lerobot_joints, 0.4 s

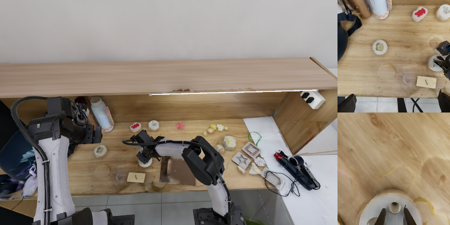R joints 47 116 77 -23 0 -1, 329 106 48, 33 35 -87, 74 -67 1, 18. L joints 13 77 100 -84 7 12, 274 291 327, 50 1 -86, 0 -100 -1, 92. Camera -127 -5 864, 69 -5 -72, -7 -100 0
{"right_j1.pos": 46.9, "right_j2.pos": 116.0, "right_j3.pos": 77.2, "right_j4.pos": -22.8, "right_j5.pos": 0.5, "right_j6.pos": -1.0, "right_grip.pos": 20, "left_j1.pos": 13.1, "left_j2.pos": 76.6, "left_j3.pos": 99.8, "left_j4.pos": -84.1, "left_j5.pos": 6.6, "left_j6.pos": 11.7, "left_grip.pos": 100}

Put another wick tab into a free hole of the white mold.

{"right_j1.pos": 46.8, "right_j2.pos": 111.9, "right_j3.pos": 76.7, "right_j4.pos": -23.4, "right_j5.pos": 0.6, "right_j6.pos": -1.2, "right_grip.pos": 19, "left_j1.pos": 13.1, "left_j2.pos": 76.6, "left_j3.pos": 99.8, "left_j4.pos": -84.1, "left_j5.pos": 6.6, "left_j6.pos": 11.7, "left_grip.pos": 100}
